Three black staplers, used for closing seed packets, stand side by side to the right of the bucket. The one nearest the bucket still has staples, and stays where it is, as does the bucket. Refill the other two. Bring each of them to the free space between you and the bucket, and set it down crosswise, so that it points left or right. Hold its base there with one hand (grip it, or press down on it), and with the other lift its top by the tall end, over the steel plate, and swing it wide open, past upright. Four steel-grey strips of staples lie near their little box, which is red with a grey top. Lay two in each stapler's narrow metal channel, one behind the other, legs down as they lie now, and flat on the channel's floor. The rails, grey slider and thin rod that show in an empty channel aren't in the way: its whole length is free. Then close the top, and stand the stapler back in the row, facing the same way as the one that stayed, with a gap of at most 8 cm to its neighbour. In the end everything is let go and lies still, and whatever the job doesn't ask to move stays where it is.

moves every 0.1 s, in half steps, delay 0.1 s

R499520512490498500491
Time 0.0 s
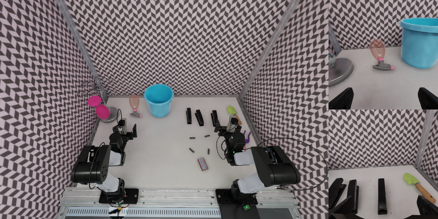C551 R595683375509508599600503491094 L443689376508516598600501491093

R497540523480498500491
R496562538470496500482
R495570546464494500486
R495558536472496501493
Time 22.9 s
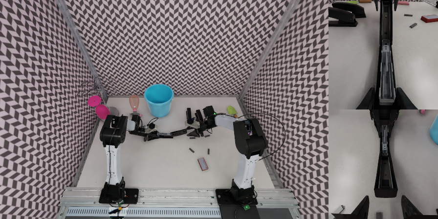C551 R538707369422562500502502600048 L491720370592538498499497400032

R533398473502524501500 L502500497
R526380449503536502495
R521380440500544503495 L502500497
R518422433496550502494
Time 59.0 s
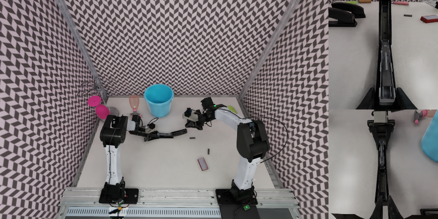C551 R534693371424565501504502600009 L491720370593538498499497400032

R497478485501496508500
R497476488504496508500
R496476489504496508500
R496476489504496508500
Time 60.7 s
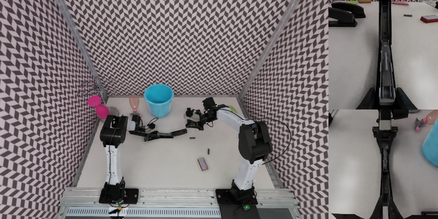C551 R534689369421562500501502600009 L491720370593538498499497400032

R534576501
R536586505501500506500
R533588510504498508500
R523592510504496508500
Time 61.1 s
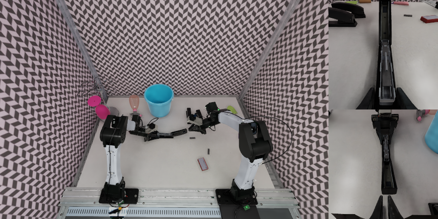C551 R540699368421561500503504600009 L491720370593538498499497400032

R515594507505496509500
R505574506507496508500
R471552508506496505500
R439532511506498505500
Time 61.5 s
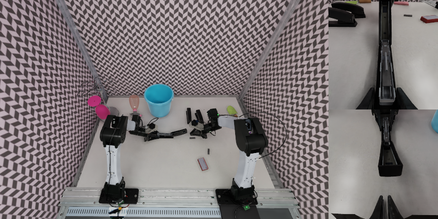C551 R543713368419559500503504600009 L491720370593538498499497400032

R424488510505498504500
R423454502
R429426504498504499500
R429396514502506497500
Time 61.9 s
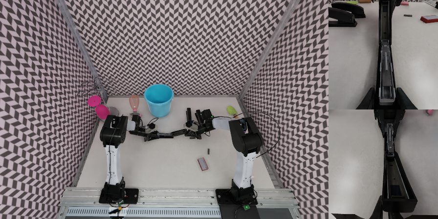C551 R533712367418558497499503600009 L491720370593538498499497400032

R420398519505506494500
R414418517503506492500
R423448512499508492500
R424478510497510490500
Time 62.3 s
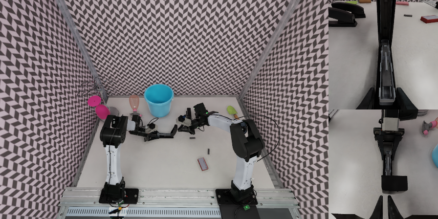C551 R520698368419558498498500600009 L491720370593538498499497400032

R419492514497510490500
R418500518500510490500
R416522521502508491500
R422542523502510491500
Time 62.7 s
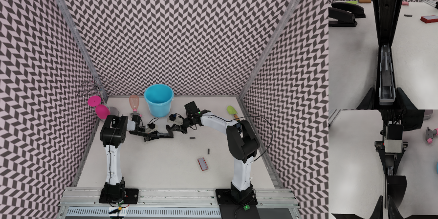C551 R508695366420561497498502600009 L491720370593538498499497400032

R431550525502510491500
R451538525502510494500
R461532528504510495500
R465526529507510498500
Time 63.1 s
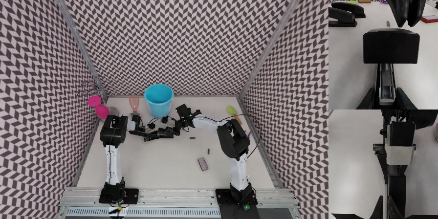C551 R499701366423563496498505600009 L491720370593538498499497400032

R464528528508508496500
R465530523507506498500
R469528521507506498500
R475524523507506498500
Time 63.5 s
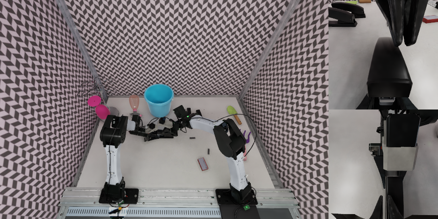C551 R496704367423564497499504600009 L491720370593538498499497400032

R476522522507506498500
R476522522507506498500
R475524519507506498500
R477520520506506499500
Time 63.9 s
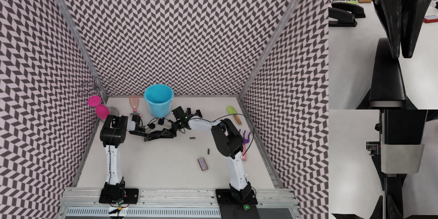C551 R495707367424565497500504600009 L491720370593538498499497400032

R480518520506506499500
R484518518504506498500
R485518516504504498500
R486518515505504496500
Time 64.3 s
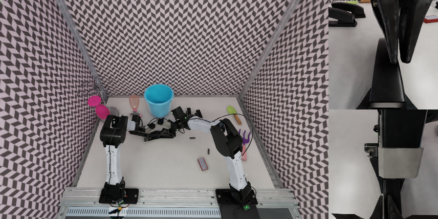C551 R494707368423564498500503600009 L491720370593538498499497400032

R486518515505504496500
R490518510502504497500
R496518505
R502518501498504496500
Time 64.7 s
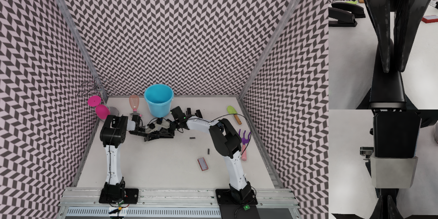C551 R491707370423563500501500600009 L491720370593538498499497400032

R506518499496502495500
R507518498496502495500
R506518495
R506518495
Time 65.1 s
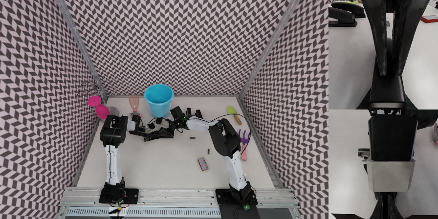C551 R491707370422563501501500600009 L491720370593538498499497400032

R506516495
R506516495
R506516495
R506516495
R511500499497500500540
R516486502497500508540
R530482498495500516528
R533458500500498530507
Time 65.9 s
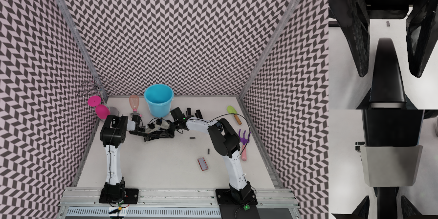C551 R493711369425566500503503600049 L491720370593538498499497400032

R535444510506496542500
R531428516514494551500
R509432517520492553500
R495438514521492549500
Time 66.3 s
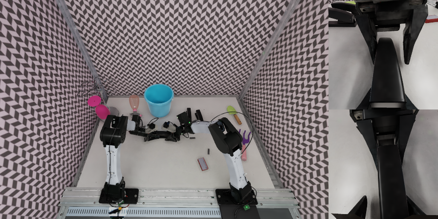C551 R502720368421561499506510599054 L491720370593538498499497400032

R486446515521492541500
R486452515518492536500
R485462513514492528500
R487470510510492523500
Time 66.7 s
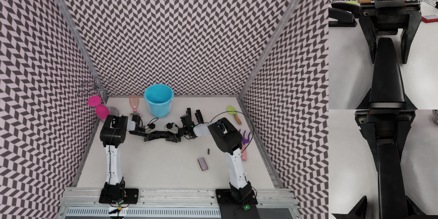C551 R502720368414551502505505600054 L491720370593538498499497400032

R490476507508494519500
R492480504506494515500
R494486501503494512500
R496490499501496508493
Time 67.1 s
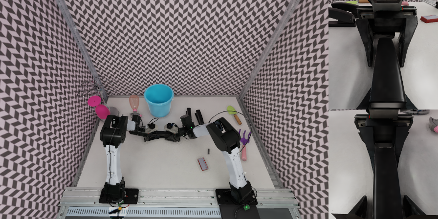C551 R500720370411546503503501600054 L491720370593538498499497400032

R497496498500496507493
R500498500499498504495
hold
hold
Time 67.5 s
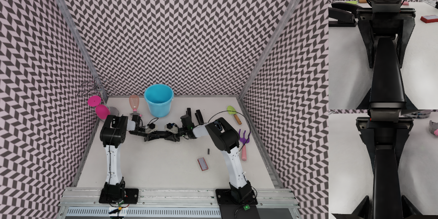C551 R500720370410543502502501600047 L491720370593538498499497400032

R503498500
R503498500
R503498500
R503498500
R503498500
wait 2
R501500498500500500492 L500500500503500500521
R501500498500500500493 L500500500501500498521
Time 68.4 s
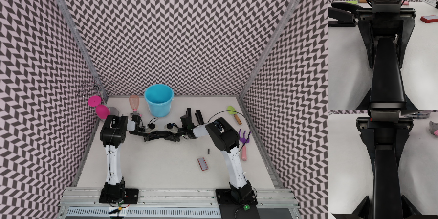C551 R500720370410543501502501600046 L491720370593538498499497400034

R501500498500500500476 L500500500500500500516
R501500498500500500479
R501500498500500500488
R501500498500500500489
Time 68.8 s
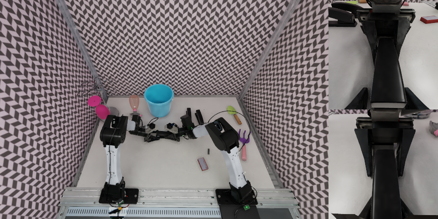C551 R500720370410543501502501600031 L491720370593538498499496400051

R501500498500500500489
hold
R507474498 L481494498
R511446499 L464486498
R540436498500512500490 L447476497
R563428500502524501490 L433468499
R555430510506524505490 L447468500
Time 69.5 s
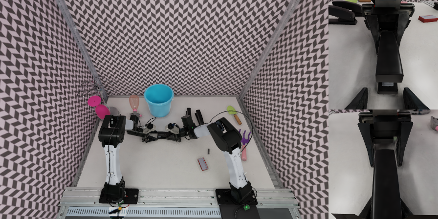C551 R504720367411546502505505600032 L486719369592538498500495400051

R556430525513528510490 L462470494504504498500
R557430534519532512490 L473474489504504498500
R561430532521534511490 L476474495504504498500
R568428537521538511490 L484478501504504498500
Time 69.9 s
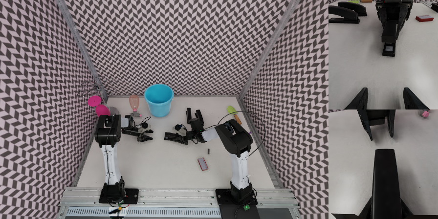C551 R516719364414550512519510598032 L480717369592538498500495400051

R568426542524540511490 L488480506507502498500
R564424541526538512490 L495484504
R567424544527538511490 L497488500
R572422545527540511490 L499488502
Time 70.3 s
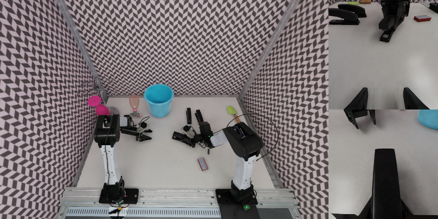C551 R529720363419552528538510592032 L478715369592538497499497400051

R566420546529536512490 L498488503
R569420545530538510490 L498488503
R569420545531538512490 L498490506
R564420544531536512490 L498490506
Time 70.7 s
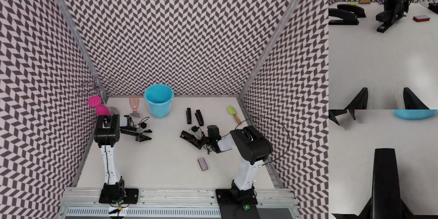C551 R543720363428554543556509582031 L478715368592538497498497400051

R569420545533536510490 L501490506
R573420546533536510490 L500492503
R570420544532534507490 L502494501
R573420543532536507490 L502494501
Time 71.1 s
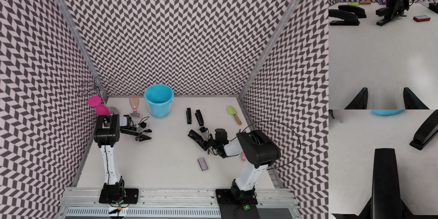C551 R556719363438554557571508570031 L478715369592538497498497400051

R576420543534536506490 L502496501
R571420542534534506490
R577420544535536504490
R580420544535536504490
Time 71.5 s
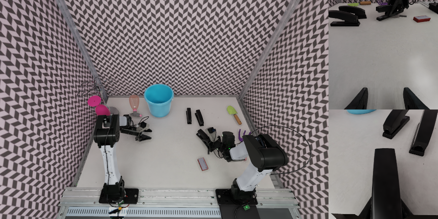C551 R568719362451556567583507555031 L478714369592538498498498400051

R574420544536534502490
R580418554534538501490
R582418560536542500490
R565418560536534500490
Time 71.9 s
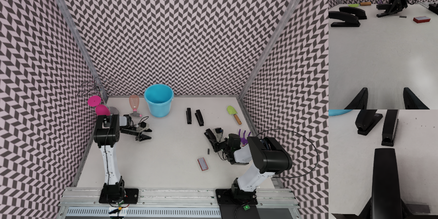C551 R581720363466556575593506537031 L478714369593538498498498400051

R548416582536530500490
R535416605536526500490
R528414612537522498490
R521414624537520498490
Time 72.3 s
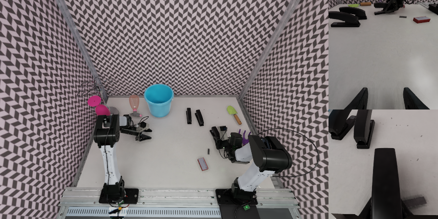C551 R589720368480557580598504522031 L478714369593537498498498400051

R507414626536520500490
R502416625534518501490
R500412631534520501490
R503412631534520501490
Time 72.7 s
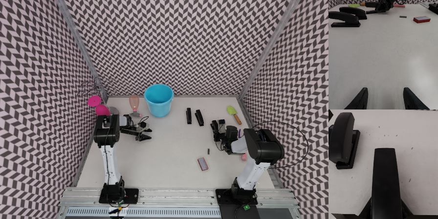C551 R591720381489556582599501512031 L478714369593537498498498400051

R502414625534520501490
R501424620534520501490
R502432610533518503490
R499432593533514503490
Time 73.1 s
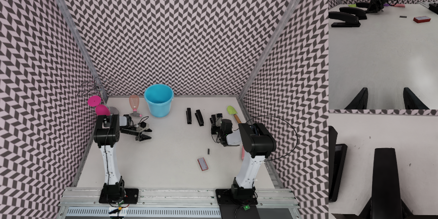C551 R591720394498556583600499503031 L478714369593538498498498400051

R500444576530510503490
R498454559528506503490
R496462555526502502490
R495464546523500503490
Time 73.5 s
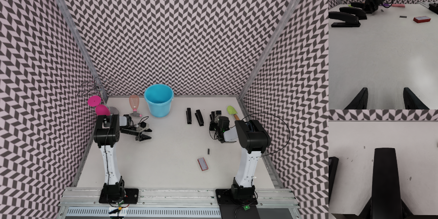C551 R592721401502552585600499498032 L478714369593538498498498400051

R494472538519500502490
R493478532517500501490
R492484530516498502490
R492488527514498501490
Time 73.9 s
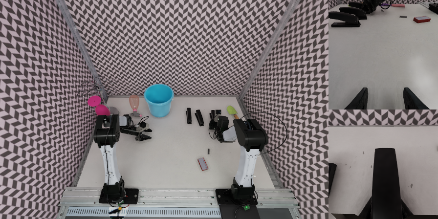C551 R592720404503548588600500497032 L478714369593538498498498400051

R493494522512498501490
R494498521509498502490
R492498517507498500490
R492498514
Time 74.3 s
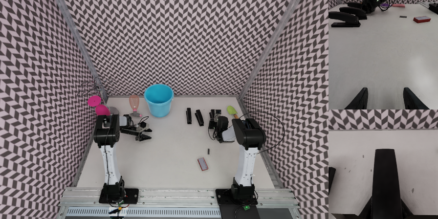C551 R592720405503545589600500497032 L478714369593538498498498400051

R493498512
R493500510
R493500510
R493500510
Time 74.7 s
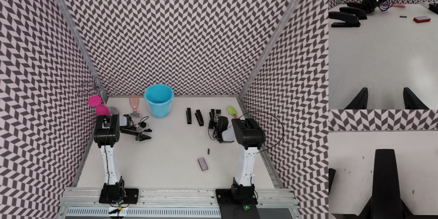C551 R592720406503544590600500497032 L478714369593538498498498400051

R493500510
R493500510
R493500510
R493500510
R493500510
R493500510
R493500510
R493500510500498500524
R493500510500498500524
R491498508502496501517
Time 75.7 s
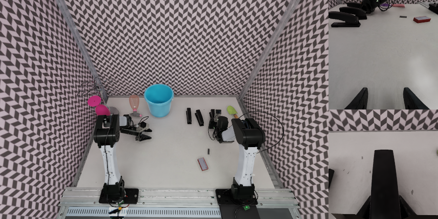C551 R593720406504544590600500496045 L478714369593537498498498400051

R487500507
R487500507
R487500507
R490482487
